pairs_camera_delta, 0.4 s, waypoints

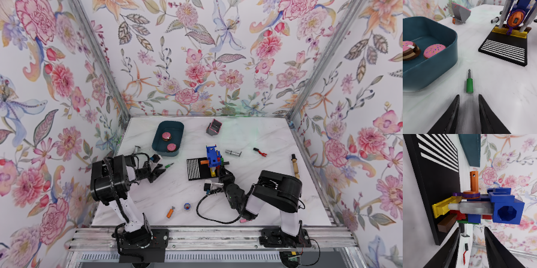R 103 193 889, -27 -62 74, 2 -77 -64, 40. L -218 190 952, 68 -9 73, 60 64 -48, 34. Camera 882, 1 -63 -77

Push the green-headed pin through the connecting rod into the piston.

R: grip=+1 | L: position x=+10 y=-1 z=+10 rotation rx=+0.4 ry=-0.2 rz=-0.7 grip=-1
